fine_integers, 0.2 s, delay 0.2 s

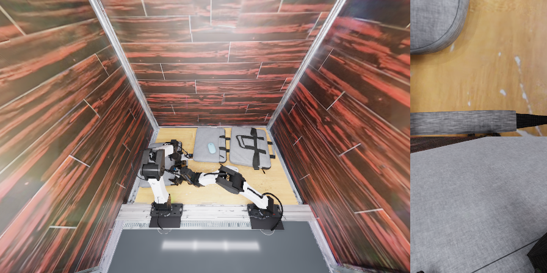R 222 305 38, 30 86 -41, 95 -32 0, 81. L 330 235 16, 3 -38 -92, -100 -4 -1, 11. Camera -118 52 907, 63 1 -78, 1 -100 -1
22179,30524,3780,-17983,-12842,-11650,8139,33028,23492,1594,20555,-19736,4246,1102

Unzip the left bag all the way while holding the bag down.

21682,29220,1118,-18312,-13067,-11323,8212,32665,23604,1593,20533,-19654,4073,0
